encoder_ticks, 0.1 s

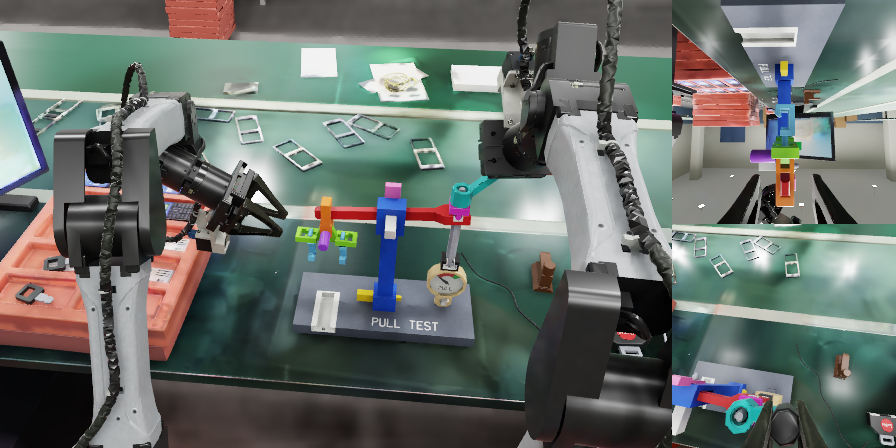R joints -3 81 86 -49 -10 -7, 391 -191 305, 72 14 -68, 16 -99 -3, 18. L joints 8 122 104 -87 58 -73, 387 109 178, -2 -86 -51, 100 -2 0, 38. Camera -262 -45 730, 76 8 -64, 10 -99 0
2012,2968,3026,1491,1931,1966,18,2134,3438,3235,1060,2710,1215,38

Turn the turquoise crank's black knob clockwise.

2011,2952,3024,1498,1924,1964,0,2134,3438,3235,1060,2710,1215,39
